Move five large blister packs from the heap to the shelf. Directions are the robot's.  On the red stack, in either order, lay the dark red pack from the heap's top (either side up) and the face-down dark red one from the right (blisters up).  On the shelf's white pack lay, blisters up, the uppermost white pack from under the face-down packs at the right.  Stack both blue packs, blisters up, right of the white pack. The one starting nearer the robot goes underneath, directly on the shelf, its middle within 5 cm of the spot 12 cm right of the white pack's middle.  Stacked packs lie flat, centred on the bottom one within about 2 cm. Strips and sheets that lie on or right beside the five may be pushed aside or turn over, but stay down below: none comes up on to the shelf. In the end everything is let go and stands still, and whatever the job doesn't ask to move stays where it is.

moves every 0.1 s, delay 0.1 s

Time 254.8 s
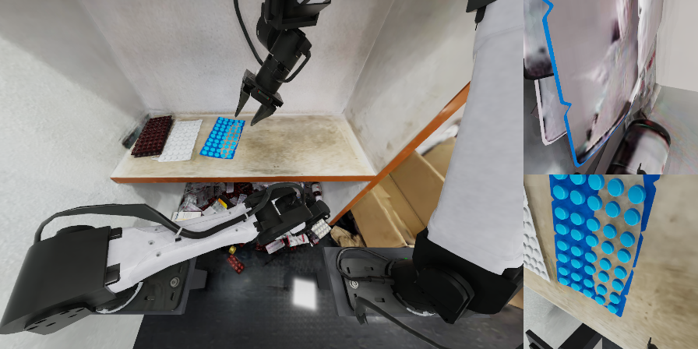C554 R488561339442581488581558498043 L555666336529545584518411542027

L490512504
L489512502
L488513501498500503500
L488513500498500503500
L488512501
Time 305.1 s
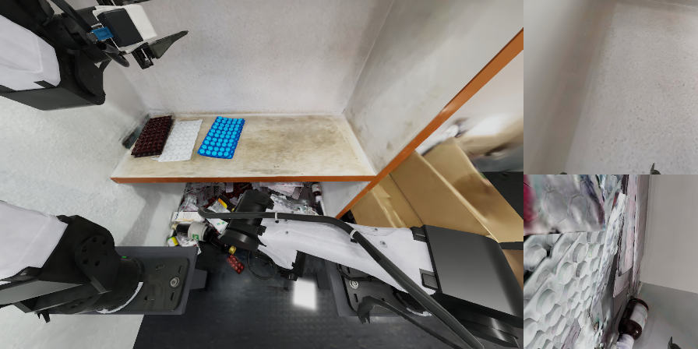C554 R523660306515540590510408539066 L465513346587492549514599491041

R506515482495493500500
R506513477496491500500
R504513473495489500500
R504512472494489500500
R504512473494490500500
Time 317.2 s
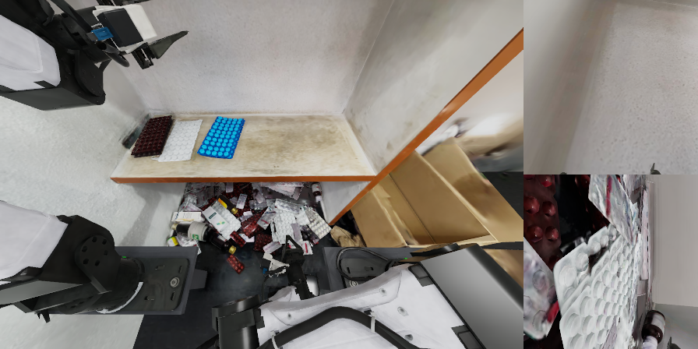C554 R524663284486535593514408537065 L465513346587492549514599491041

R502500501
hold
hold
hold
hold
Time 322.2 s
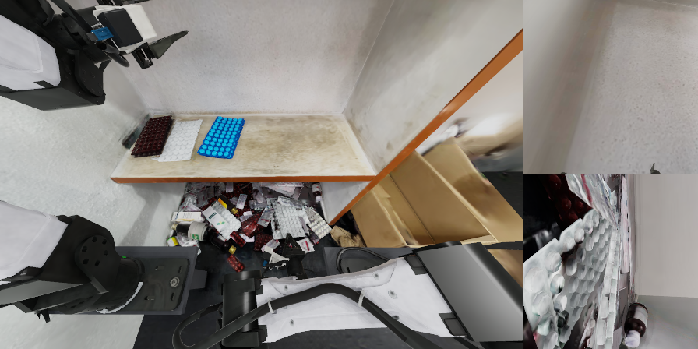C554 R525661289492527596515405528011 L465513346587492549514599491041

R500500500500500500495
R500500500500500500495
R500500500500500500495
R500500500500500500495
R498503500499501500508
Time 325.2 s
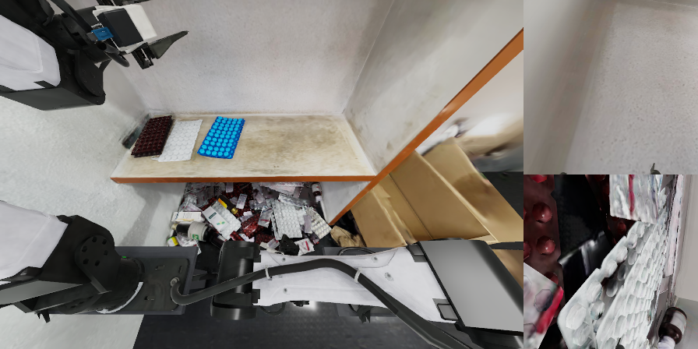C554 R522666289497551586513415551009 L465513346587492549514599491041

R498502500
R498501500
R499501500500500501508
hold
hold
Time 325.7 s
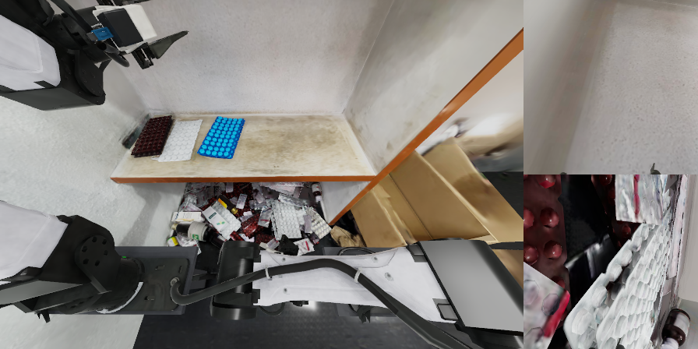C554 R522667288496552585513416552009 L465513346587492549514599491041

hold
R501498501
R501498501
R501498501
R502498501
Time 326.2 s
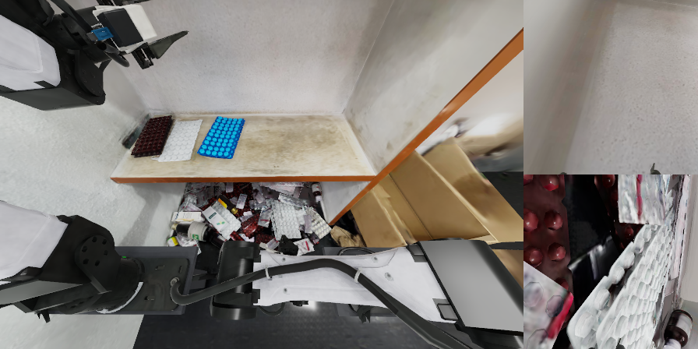C554 R521667288496553585513416553009 L465513346587492549514599491041

R502499501
R502499501
R502499500
R503499500
R503499500498499499500
R504499499495498499500
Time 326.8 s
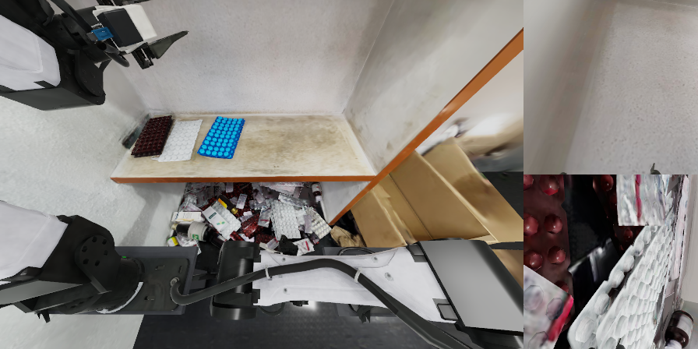C554 R521667288495553585514416553009 L465513346587492549514599491041

R505500497492498497500
R507502496490497495500
R504501495489497497500
R502502495488496497500
R501503493487496497500
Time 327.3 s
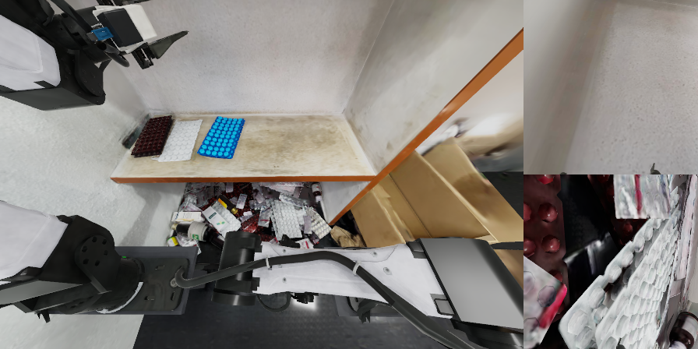C554 R522666288494558581514420559009 L465513346587492549514599491041

R501504492487495497500
R499505492489496498500
R499506493491496498500
R498505493493497499509
R498504494494497499500
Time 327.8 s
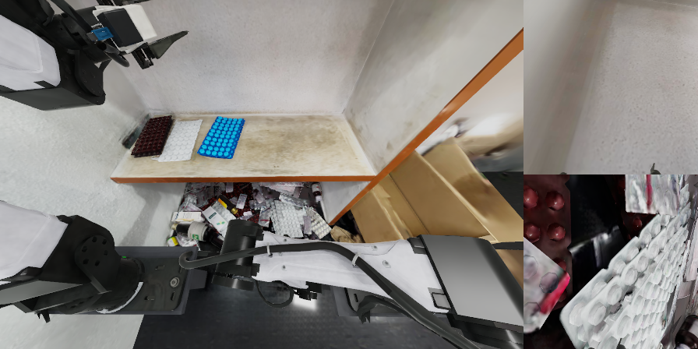C554 R523666288494564576511425565010 L465513346587492549514599491041

R498503494495498499500
R498502496496498499500
R498501497
hold
hold
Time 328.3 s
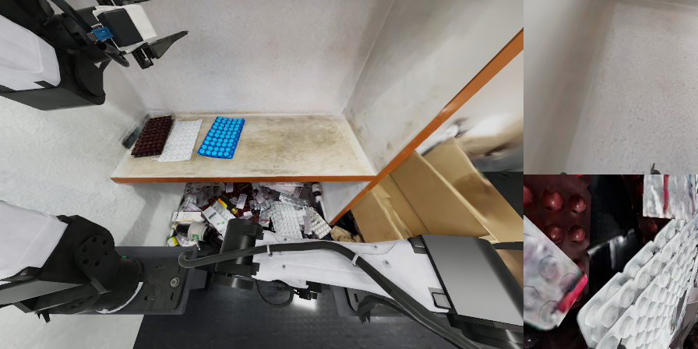C554 R523667287492568573509428568011 L465513346587492549514599491041

hold
hold
hold
R501498501504501500500
R501496501507501500500
R501495501509502502500
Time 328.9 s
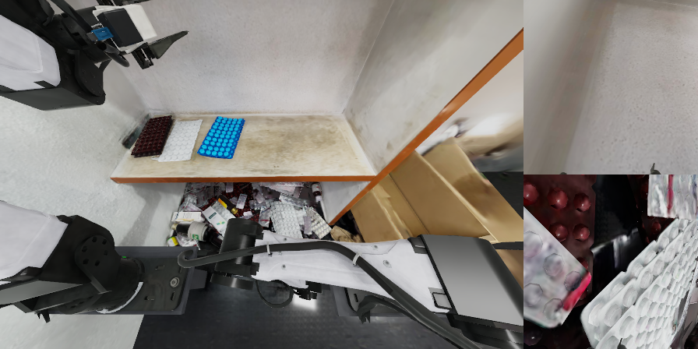C554 R523667286493569572508428569011 L465513346587492549514599491041

R498493503512502504500
R498492505514503504500
R500491506516503504500
R501491507514503504500
R501491508512503504500
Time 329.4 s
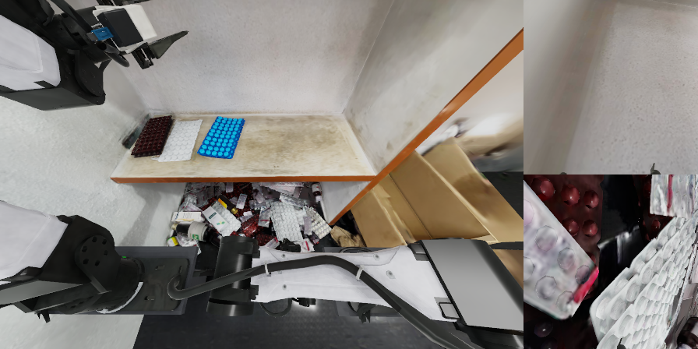C554 R523666285493564576507424565010 L465513346587492549514599491041

R504493508510503503500
R504494507509502502500
R503495506508501502507
R504495506508501501500
R505495505507501500500
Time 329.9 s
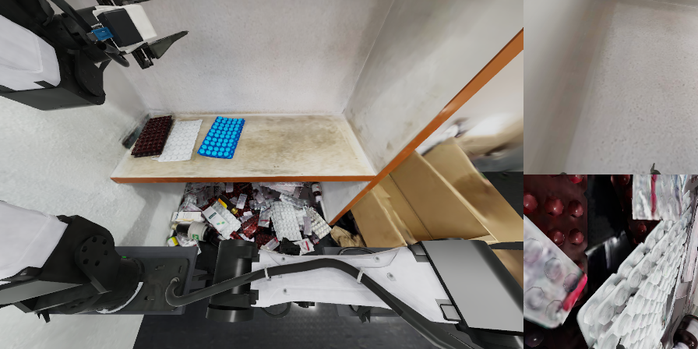C554 R522666285493561579510422561009 L465513346587492549514599491041

R505496504505501500500
R503497503503501500500
R502499501
hold
hold
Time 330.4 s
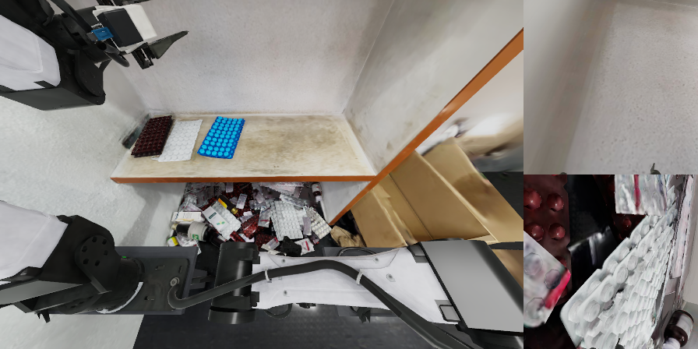C554 R523664287493557582511419557008 L465513346587492549514599491041

hold
hold
R501498499503499500500
R502495499506499500500
R503492499509499501500
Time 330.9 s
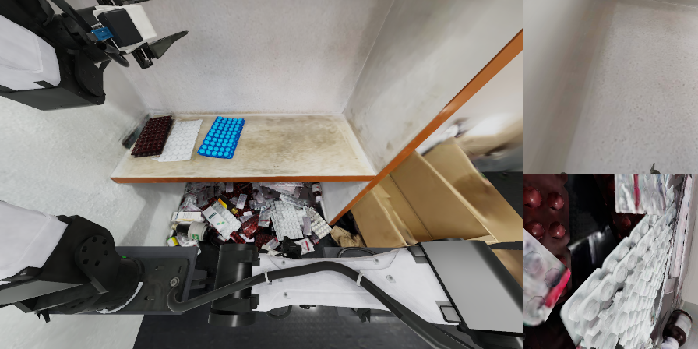C554 R523664286493555583510418556008 L465513346587492549514599491041

R503489501511500503500
R501491502509501504507
R500494502505501504500
R500496502503501503500
R501498501
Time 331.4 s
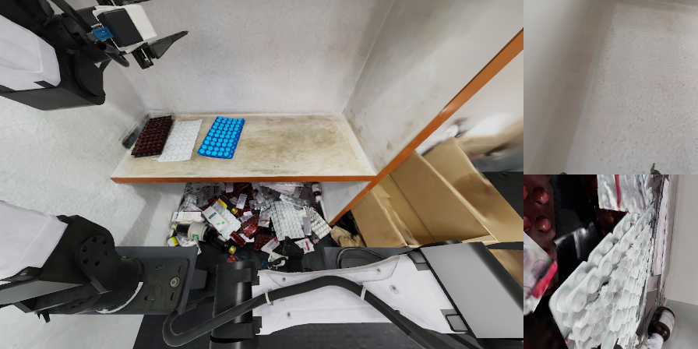C554 R524662286492548588510413548006 L465513346587492549514599491041

R501498501
hold
hold
hold
hold
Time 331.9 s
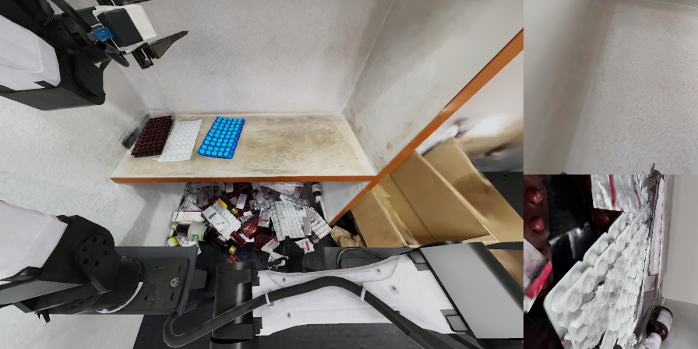C554 R524662286492546588511412547006 L465513346587492549514599491041

R501497500502500500500
R502494499504499500500
R502492499505499501500
R501491499506499503500
R501491500506500503500
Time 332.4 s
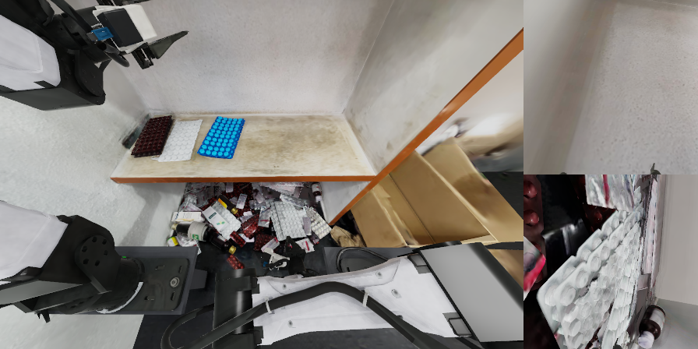C554 R525660286491543590509411544006 L465513346587492549514599491041

R501490499506500504507
R498493500504500504500
R495496499502500505500
R496498500501501503500
R496499500
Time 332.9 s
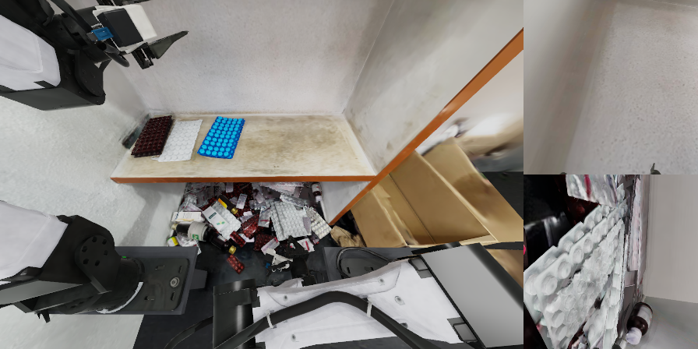C554 R527658286490538592510408539005 L465513346587492549514599491041

R496499500
R496499499
R496499500
R496499499
R496499499
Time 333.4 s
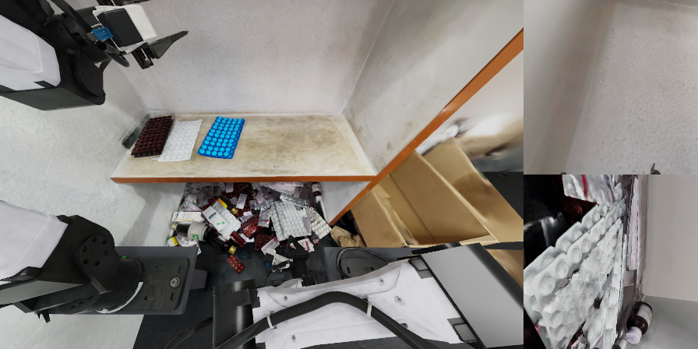C554 R527658286490537592511408538005 L465513346587492549514599491041

R495499499
R495500499
R495500499
R496500499
R498500500
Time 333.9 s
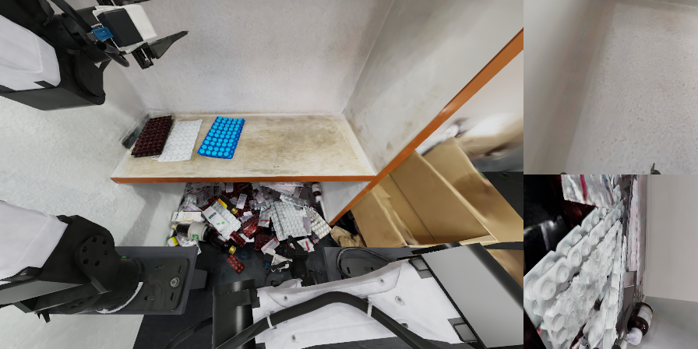C554 R526657286490537592512408538005 L465513346587492549514599491041

hold
hold
hold
R500503496
R500506492
R497510490498501503500
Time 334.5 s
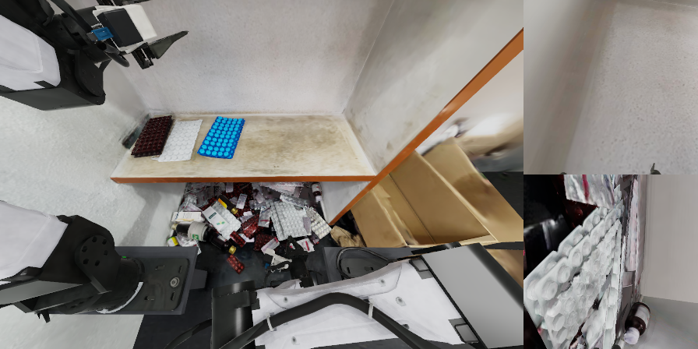C554 R527658286490537593507407537005 L465513346587492549514599491041

R494513489496503508500
R496515490495504507500
R498517490494504506500
R500518491494505505500
R503518493494505503500
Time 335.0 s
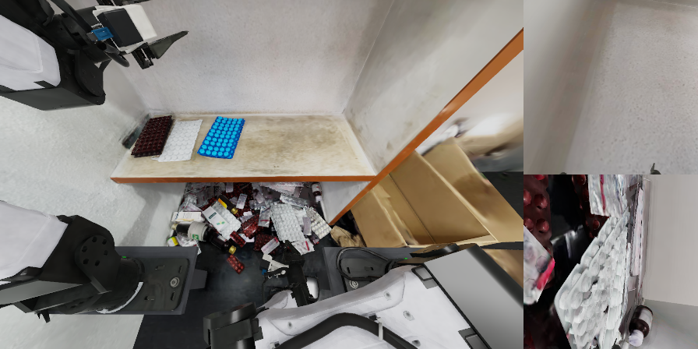C554 R523660282489536593509407537005 L465513346587492549514599491041

R506518495494505503500
R509518496494505501500
R511518497494505499500
R513518498494505498500
R515517499495505498500
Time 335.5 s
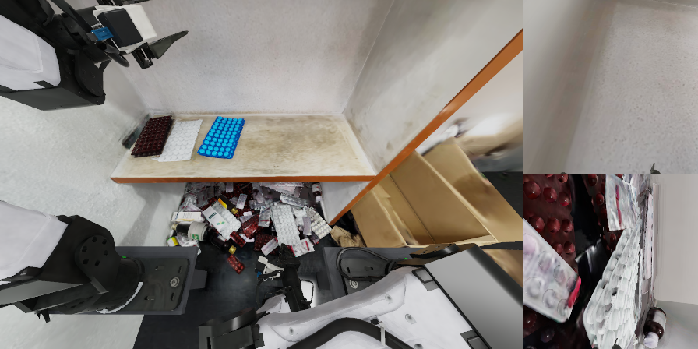C554 R519663280490537592514409539005 L465513346587492549514599491041

R516514500495504498500
R517512500495504498500
R518511501496503497500
R519511501496503497500
R518511501496503497500
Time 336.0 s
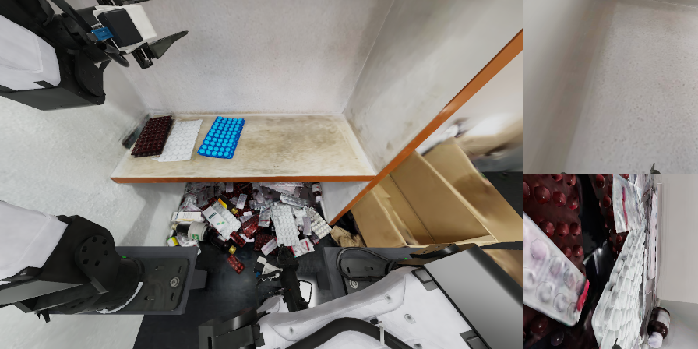C554 R519665280491538592514409539005 L465513346587492549514599491041

R515509500496503498500
R508506500497502499500
R503503499
R503501500
R502500500
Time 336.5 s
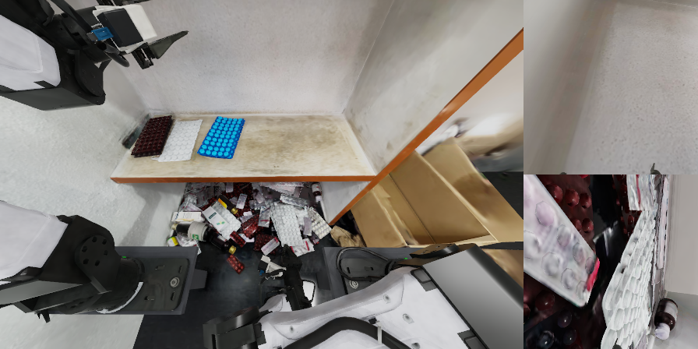C554 R523667280494541591514410542006 L465513346587492549514599491041

R502500500
hold
R505498501500498500540
R507496501500497500540
R510491504502496498533
R509495502499497498515
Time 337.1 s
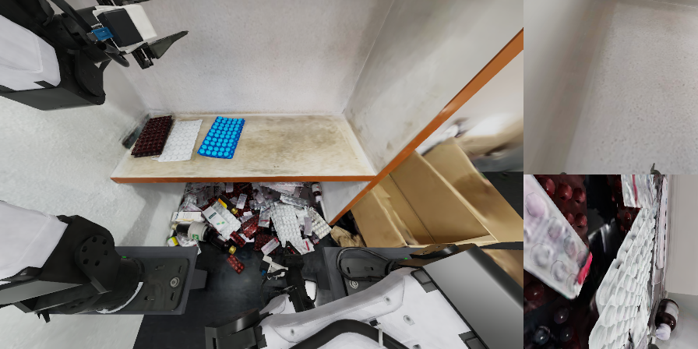C554 R524666280491541591515410542047 L465513346587492549514599491041

R511496501499497497507
R512498500498497495500
R511498500498497495500
R509498501499498496500
R507498502500498495500
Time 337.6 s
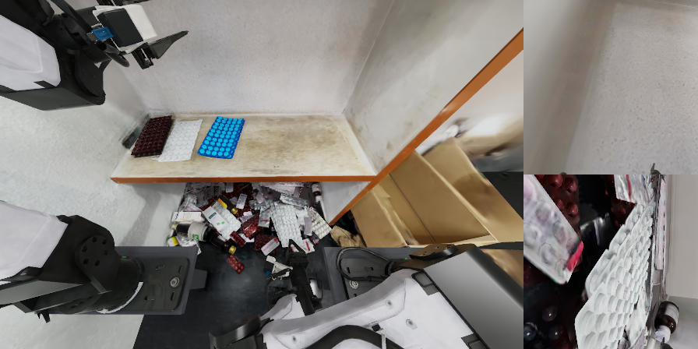C554 R526665280488543590514411544058 L465513346587492549514599491041

R505498502501499496500
R505498502501499496500
R504498501501499497500
R504498501501499497500
R504498501501499497500
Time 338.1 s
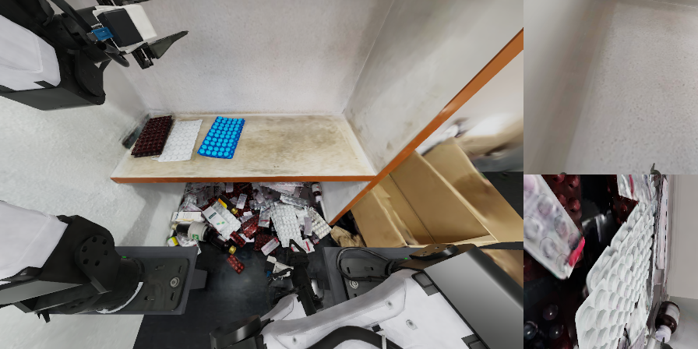C554 R527665280487543589513412545058 L465513346587492549514599491041

R503498502
R502499501
R501499501
hold
hold
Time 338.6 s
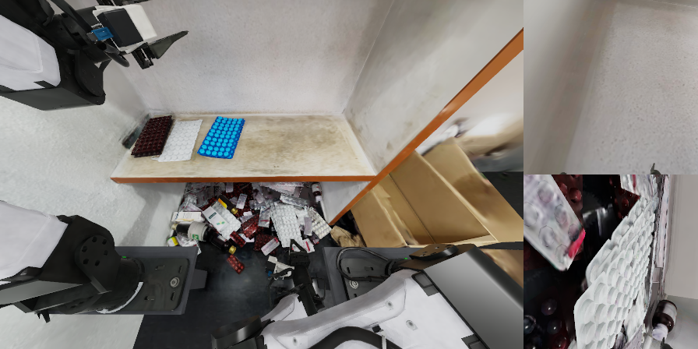C554 R528665280488544589511411545058 L465513346587492549514599491041

hold
R499499501
R499499500
R499499501
hold
R498499500
R499499500
R498499500
R497499504503501502500
R496499508505502503500
R496499510506504503500
R495498510506505502500
R493499508505504502500
R494499508504504501500
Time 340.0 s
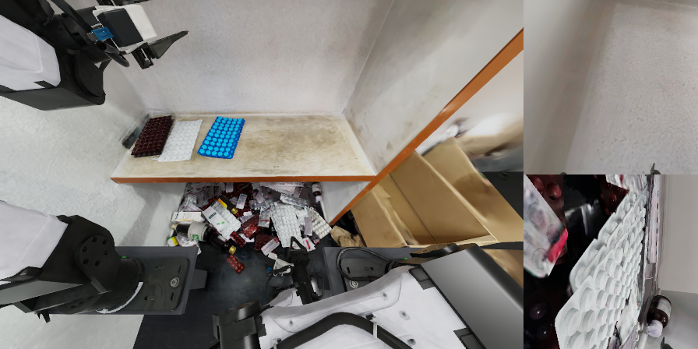C554 R528665283492539592514409540058 L465513346587492549514599491041

R496499509504505500500
R497499509504505499500
R495500506503503500500
R496500503
R496500502
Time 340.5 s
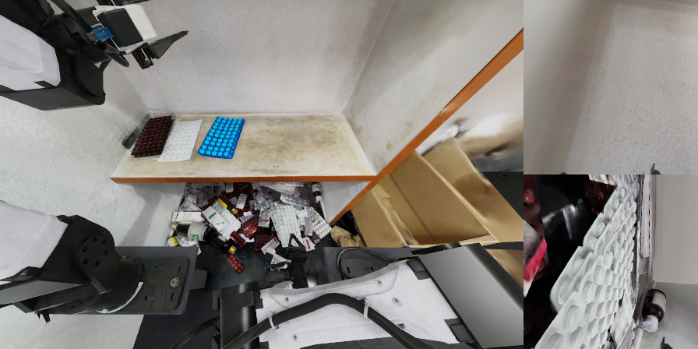C554 R528664286497536593516408536058 L465513346587492549514599491041

R497500501
R497500501
R496500501
R497500501
R498500501
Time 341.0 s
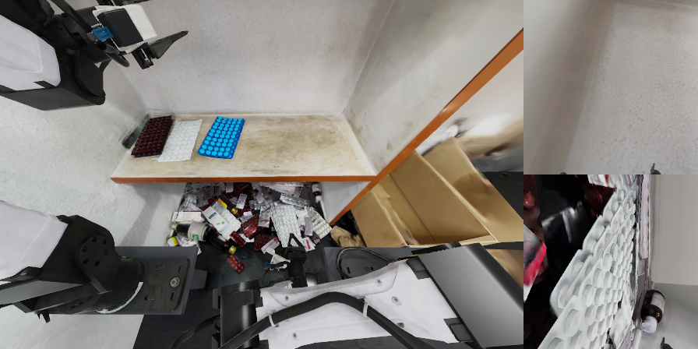C554 R528664286497535594516408535058 L465513346587492549514599491041

hold
hold
hold
hold
R499499500501499500495 L506503500492495497500
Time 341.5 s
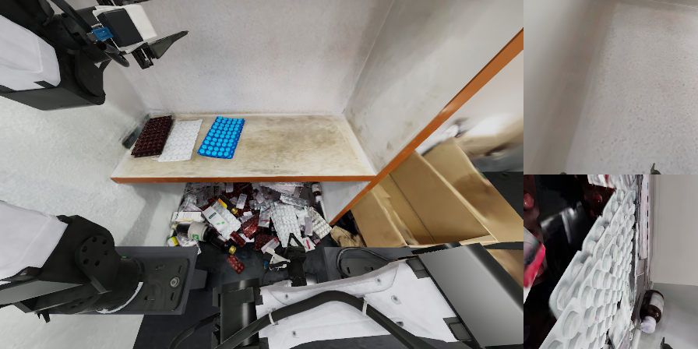C554 R528664286498535594515407535058 L465513346587492549514599491041

R500498500501499500495 L513506500484490494500
R500497500501498501494 L518506494482483496500
R500496499502498501494 L520504492484479500500
R503493500503497499494 L514507488487476507500
R503492500504496500494 L509512487489474512500
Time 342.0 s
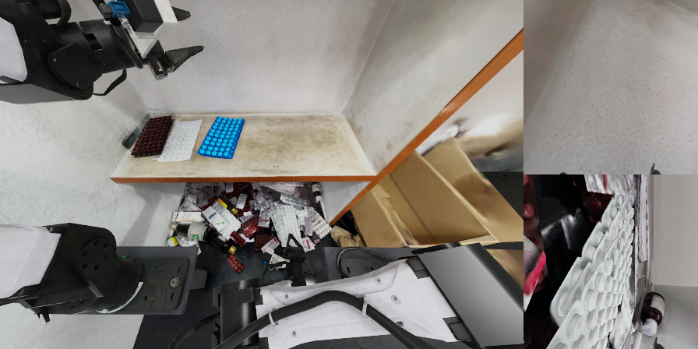C554 R527664286497534594517407534048 L472520342579506560523589461041

R502490499504495501494 L502516479491474519500
R503488499505494501494 L497519474492475524500
R504490500504495501494 L490517472495479526500
R504493500503497500494 L486515473497482527500
R505494500502498499494 L486508486501487519500
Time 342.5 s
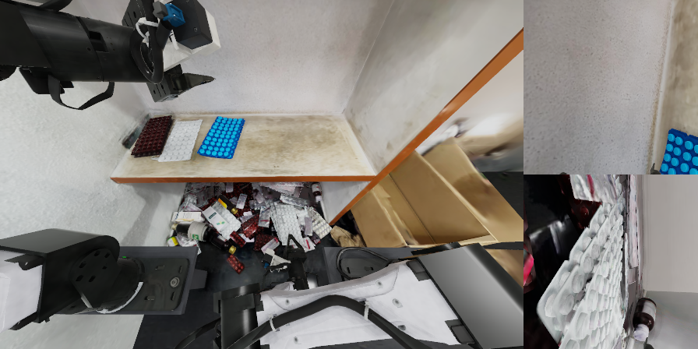C554 R526662286493530595517406531038 L476529328557539573513583445041

R504495500501498499494 L489498498505492512500
R504496499501498500494 L492497503504495506500
R505496499501498499494 L497498501502498504500
R503497499500499500494 L500498499
R503498500500500500494 L502497499
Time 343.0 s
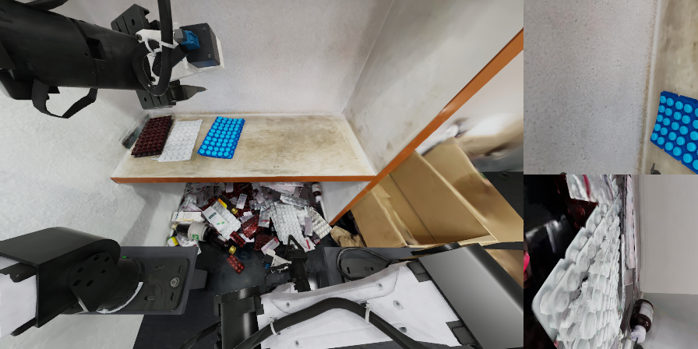C554 R527661286491529595516406530027 L472530326544545578507584447041

R502499500500500500494 L502496499
R499500500500500500494 L501496499
R500500500500500500494 L501496500
R500500500500500500494 L501497500
R500500500500500500494 L501497500
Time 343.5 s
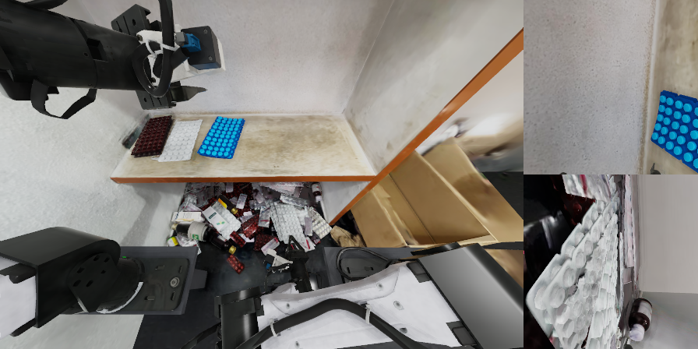C554 R528661286491529595516406530016 L472530326544545578506585448041

R500500500500500500495 L501497501
R500500500500500500495 L501497501
R500500500500500500495 L500497501
R500500500500500500495
hold
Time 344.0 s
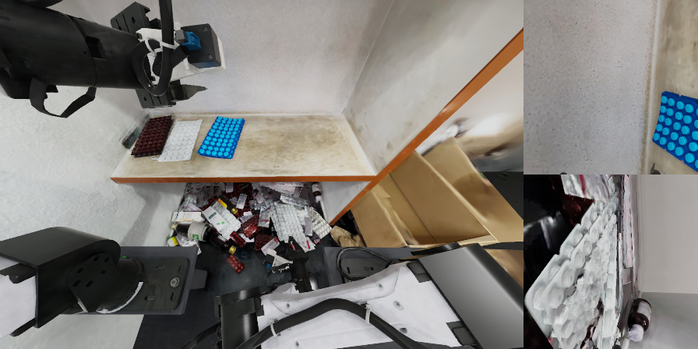C554 R528661286491528595516406529005 L473530326544545578506585448041

R500502499
R500504499
R500504499
R500504499498501500507
R500496498499498500500 L500503500500501498500
R500488496500496501500 L501506499500503497500
R500482496501494500500 L502507499500503498500
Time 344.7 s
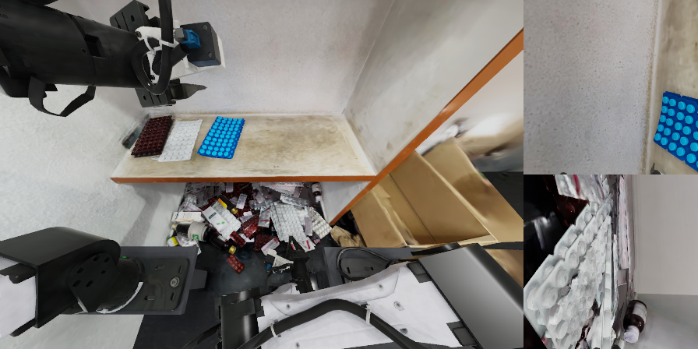C554 R528659286490527596515405529004 L473529326544544578506586449041

R495479496502494503500 L502510497498503499500
R489476495503494503500 L501513497497502499500
R485475494503493503500 L500513497497502499500
R482473491502492501500 L500513498497501500500
R483471489501492497500 L500513498
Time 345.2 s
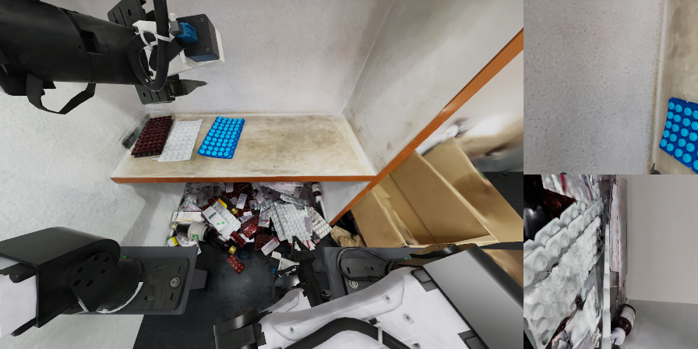C554 R530653285483528594510405530004 L473528326547542578507586450041

R482469487499493494500 L500512498
R483468487497496492500 L500508498
R487470491495500490500 L500504499
R490473494494503488500
R495478500492508488500
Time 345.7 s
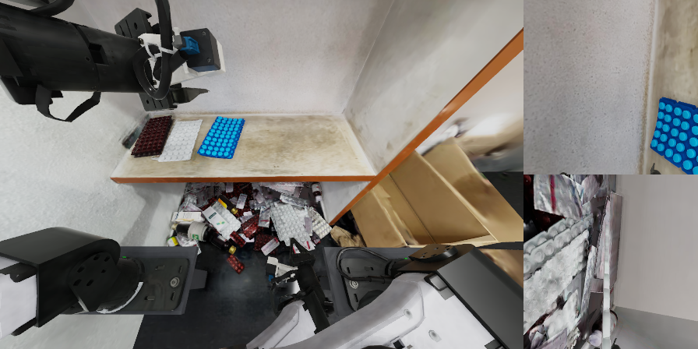C554 R525642280481535592499407536004 L473531326547544577506585448041

R499481506492512488500
R503485511492515489500
R504488513492515491500
R506490517491517492500
R508490521490519493500
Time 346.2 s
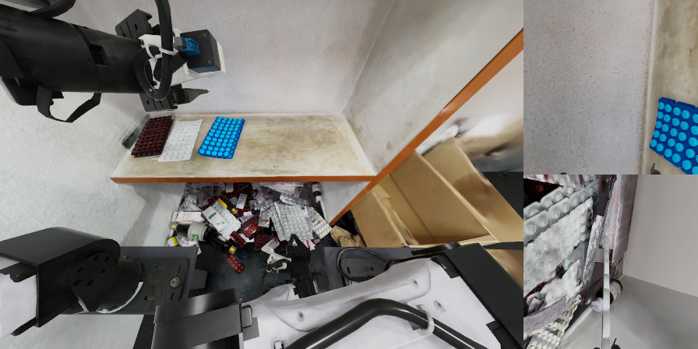C554 R527637283505548587498413548004 L473531326547544577506585448041

R508491523488520496500
R507491525487519498500
R506491524486517500500
R506490523485514501500
R503487521483511504500
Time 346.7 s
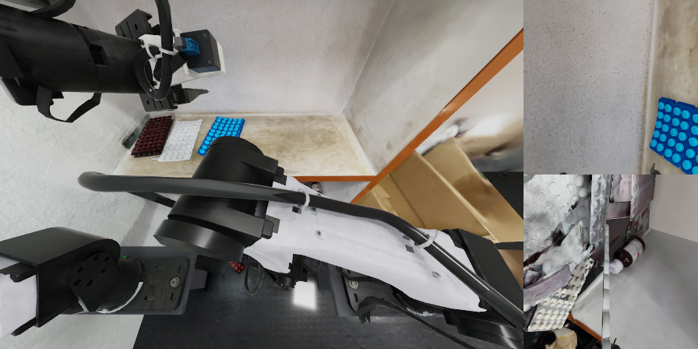C554 R532635292532563571515423562004 L473531326547544577506585448041

R501484519481508507500
R494481513480502511500
R488480507480497514500
R481479499480490516500
R476479495480487519500
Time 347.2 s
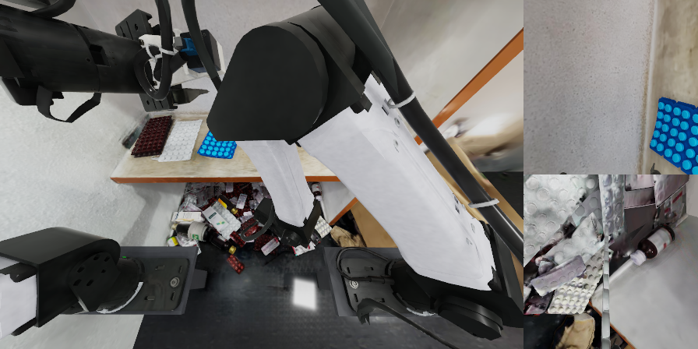C554 R533628297529582549533443575004 L473531326547544577506585448041

R469478491481484523500
R464477488481482526500
R457473485482480530500
R452468483483478534500
R448461482484477538500
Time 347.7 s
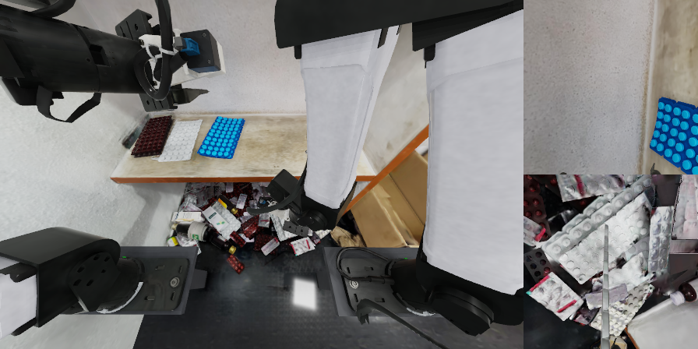C554 R523619292494596529533474591004 L473531326547544577506585448041

R446455481485476541500
R446447483488475543500
R447440484490474545500
R453436488495475544500
R458433491498475542500
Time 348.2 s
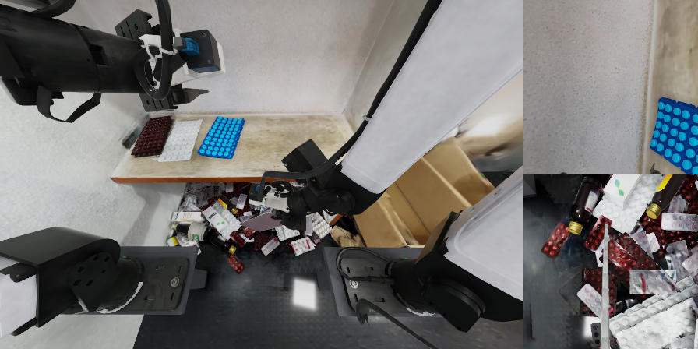C554 R505601287444583505515503599004 L473531326547544577506585448041

R466434496502477538500
R470434502505479536500
R474434511510481534500
R479437514512483532500
R484440516515485529500
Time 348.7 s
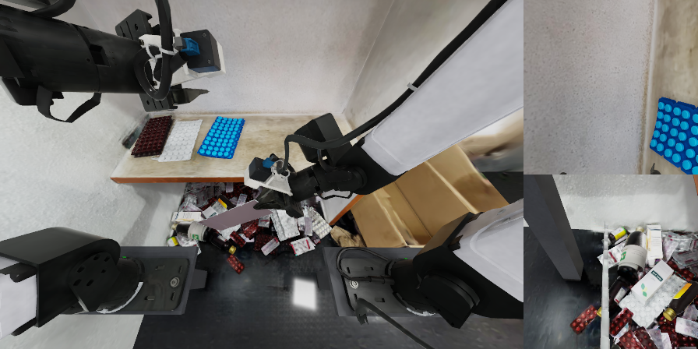C554 R495581286416552489490505599004 L473531326547544577506585448041

R488442518516486526500
R491445522519488524500
R494447524521490522500
R497452525522492519500
R499454528524494517500
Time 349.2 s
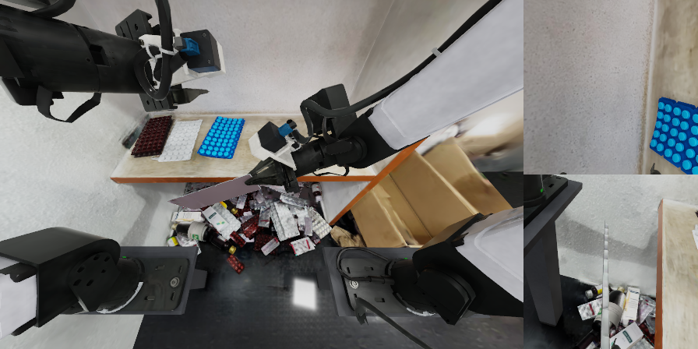C554 R491564293406530484478485597004 L473531326547544577506585448041

R502458531525496515500
R503461532526497513500
R505464534527499510500
R506466535528500509500
R508468539530502507500
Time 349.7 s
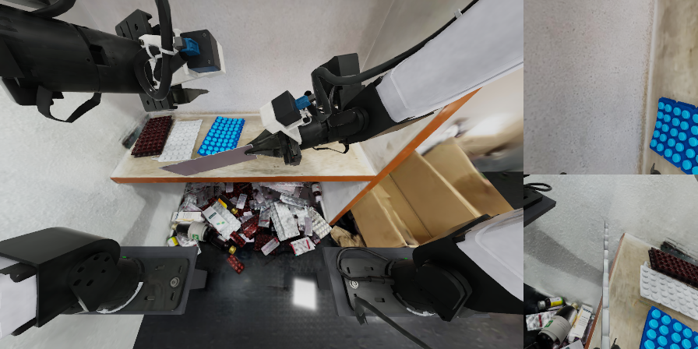C554 R492554304403521488480459589004 L473531326547544577506585448041

R510469542531503506500
R512469547534505504500
R514470551535507502500
R515472551534508500500
R516476550532508498500
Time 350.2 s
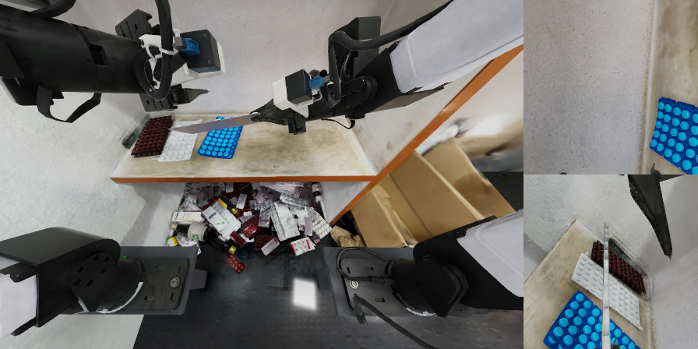C554 R495545320402518500487430570004 L473531326547544577506585448041

R512484535523506498500
R508490522515504498500
R505494513508503499500
R504494512506502500500
R504494511505502500500
